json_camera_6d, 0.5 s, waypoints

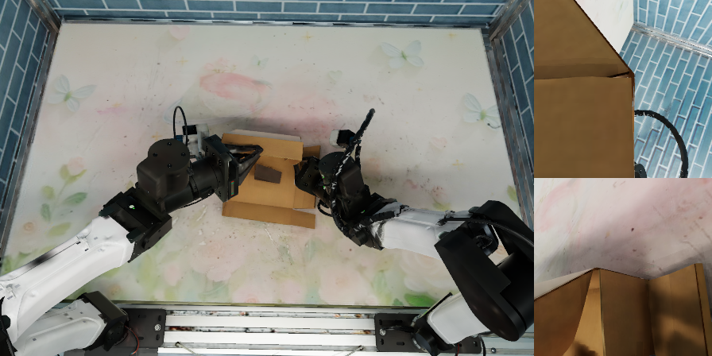R 77 -30 865, -42 -44 79, 74 34 58, 24. L -20 -47 703, 78 -40 48, 6 -71 -70, 2. Camera 839, 0 -36 -93
{"right": {"position": [0.077, -0.030, 0.865], "rotation": [0.524, -0.831, -0.188, 0.743, 0.338, 0.578], "gripper": 0.024}, "left": {"position": [-0.020, -0.047, 0.703], "rotation": [-0.622, -0.575, 0.532, 0.059, -0.712, -0.700], "gripper": 0.002}}

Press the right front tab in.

{"right": {"position": [0.076, -0.019, 0.857], "rotation": [0.525, -0.830, -0.189, 0.745, 0.341, 0.573], "gripper": 0.024}, "left": {"position": [-0.020, -0.047, 0.703], "rotation": [-0.620, -0.575, 0.533, 0.059, -0.712, -0.700], "gripper": 0.000}}
